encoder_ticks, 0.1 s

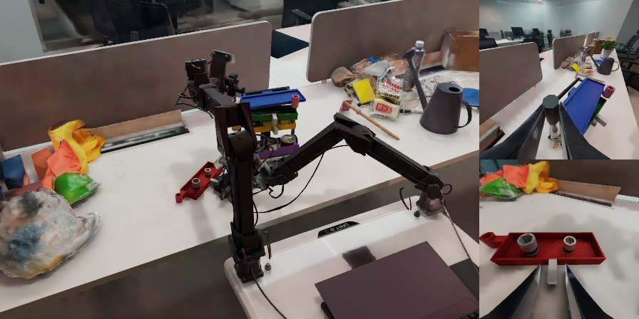R joints 63 147 102 21 22 9, 372 253 14, 72 56 -41, 61 -79 -1, 37. L joints -4 98 85 -4 52 15, 476 139 316, 53 -83 -20, -84 -54 2, 20. Camera -663 619 930, 73 -32 -60, -40 -92 0
2762,3722,3211,2283,2304,2149,37,2005,3163,3018,1997,2642,2216,20

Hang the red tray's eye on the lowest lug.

2759,3720,3208,2284,2296,2145,0,2005,3163,3018,1997,2642,2216,5
